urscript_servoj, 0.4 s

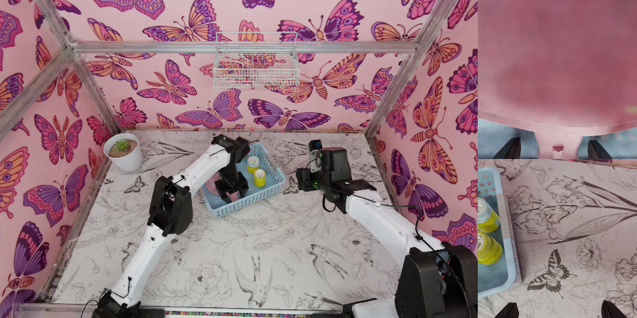R joints 11 86 58 -16 0 0, 412 -222 150, 70 14 -70, 19 -98 -1, 65. L joints -32 153 143 -87 12 -58, 387 21 19, -21 -13 -97, 46 -89 2, 55. Camera -52 -13 815, 62 2 -79, 2 -100 -1
servoj([0.1908, 1.5023, 1.0049, -0.2720, 0.0029, 0.0006]) # right
rq_move(76) # right
servoj([-0.5576, 2.6683, 2.5004, -1.5160, 0.2146, -1.0188]) # left
rq_move(103) # left

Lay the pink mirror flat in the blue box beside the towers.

rq_move(74) # right
servoj([-0.5504, 2.4476, 2.4035, -1.4756, 0.1667, -1.0392]) # left
rq_move(101) # left
